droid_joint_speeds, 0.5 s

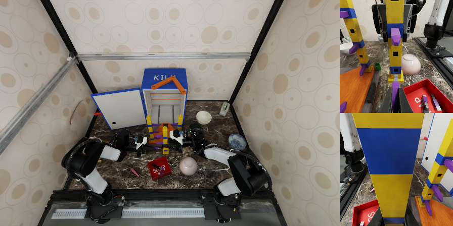R joints 29 82 34 27 -59 -20, 232 -15 192, 1 99 -17, 100 -1 1, 22. L joints -19 97 25 49 72 24, 235 58 130, -3 -99 -11, -100 4 -3, 9. Camera -145 -36 907, 64 0 -77, -1 -100 0

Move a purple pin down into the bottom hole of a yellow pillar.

[0.00, 0.00, 0.00, 0.00, 0.00, 0.00, 1.00, -0.07, 0.05, 0.00, 0.15, -0.07, -0.10, 1.00]
